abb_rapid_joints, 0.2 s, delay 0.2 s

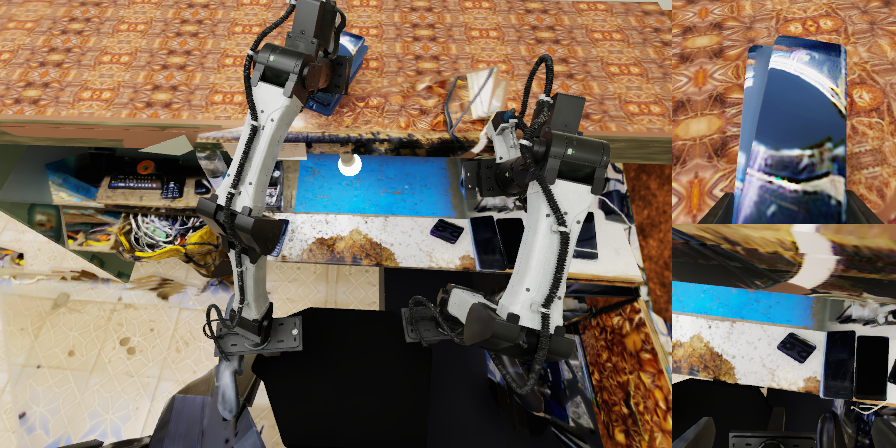R joints -21 64 92 -91 -10 -18, 199 -272 314, 48 1 -88, 1 -100 0, 94. L joints -28 112 141 -68 -8 -6, 444 21 393, 76 -24 -61, -30 -95 -1, 64. Camera -169 43 875, 47 -2 -88, -7 -100 -1
T_ROB_R: MoveAbsJ [-20.5,64.1,91.8,-90.9,-10.1,-18.3], vmax, fine, tool0;
T_ROB_R: g_MoveTo 94.0;
T_ROB_L: MoveAbsJ [-28.1,111.6,141.2,-67.7,-8.4,-6.2], vmax, fine, tool0;
T_ROB_L: g_MoveTo 64.4;

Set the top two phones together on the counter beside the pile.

T_ROB_L: MoveAbsJ [-23.5,112.4,147.0,-71.0,-7.0,-5.0], vmax, fine, tool0;
T_ROB_L: g_MoveTo 23.5;
